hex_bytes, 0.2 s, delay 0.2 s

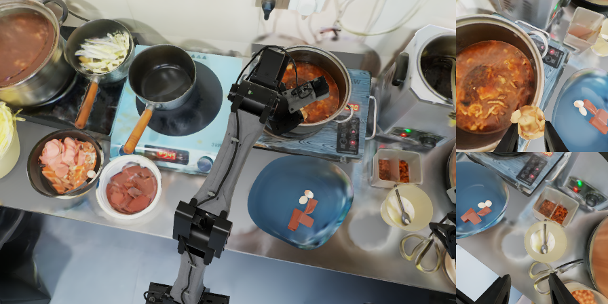R 449 765 105, -23 83 51, 91 0 41, 44. L 162 786 357, 60 78 18, 31 -2 -95, 28. Camera 1018, 0 95 32, 100 0 0

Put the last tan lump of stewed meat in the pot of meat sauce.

80080080080080080085D83B7358B68BD812737B83
